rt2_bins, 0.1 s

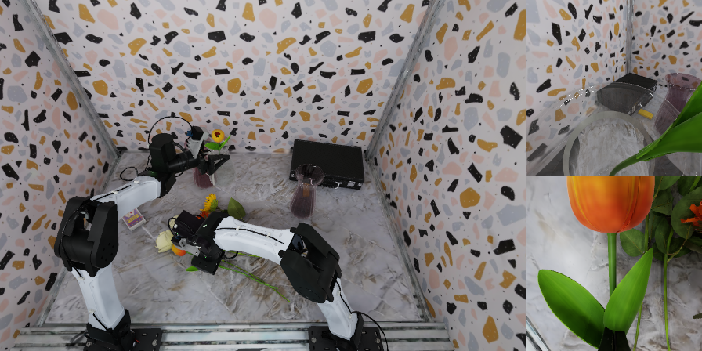R 205 88 89, 10 19 -98, 94 -35 2, 2. L 506 57 262, 51 -85 -9, -86 -52 0, 62. Camera -132 -60 888, 65 -2 -76, -1 -100 2

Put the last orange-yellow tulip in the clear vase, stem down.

0 134 122 142 137 119 127 255 128 128 128 128 128 128 197
